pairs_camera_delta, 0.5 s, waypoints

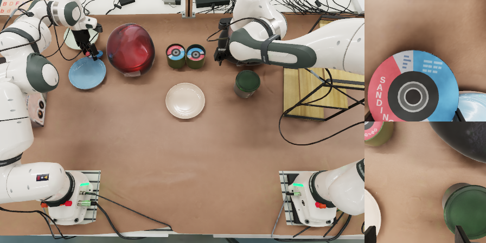R 209 -255 948, 2 32 95, 99 -11 2, 89. L -504 -354 1197, 1 62 79, 78 49 -40, 86. Camera 1038, -2 -32 -95

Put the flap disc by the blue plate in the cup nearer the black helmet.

R: position x=+0 y=+0 z=+0 | L: position x=+56 y=-52 z=-186 rotation rx=+10.7 ry=+3.2 rz=-1.6 grip=-15
